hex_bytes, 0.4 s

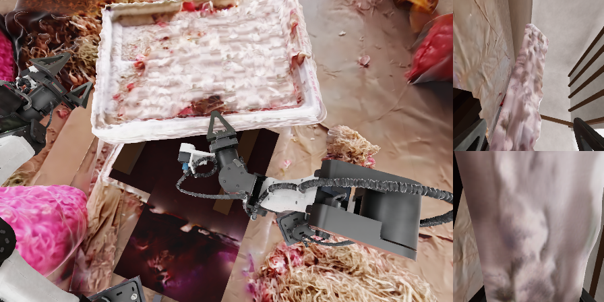R -6 525 215, -26 6 96, -7 -100 4, 64. L -380 528 354, 50 16 85, -6 -97 22, 94. Camera 1015, 4 97 25, 100 -4 0

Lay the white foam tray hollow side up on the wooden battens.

7F98047FD7F17F97F9C187FD8017FD7F6801809000
